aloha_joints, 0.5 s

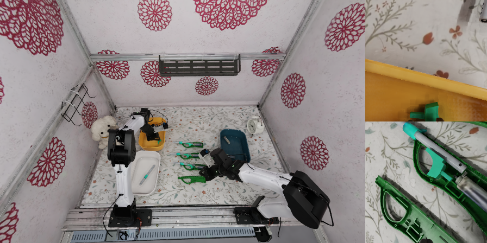R joints 42 78 35 -11 -21 21, 196 -50 55, 17 62 -77, 51 -72 -46, 0. L joints -5 127 101 -56 22 71, 444 207 28, 7 -39 -92, -97 -23 2, 18. Camera -121 56 880, 64 -1 -77, -2 -100 0
[-0.080, 2.222, 1.766, -0.972, 0.385, 1.237, 0.20, 0.735, 1.353, 0.605, -0.188, -0.369, 0.363, 0.00]

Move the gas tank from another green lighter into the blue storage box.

[-0.109, 2.095, 1.820, -1.154, 0.449, 1.281, 0.21, 0.646, 1.415, 0.681, -0.269, -0.448, 0.006, 0.24]
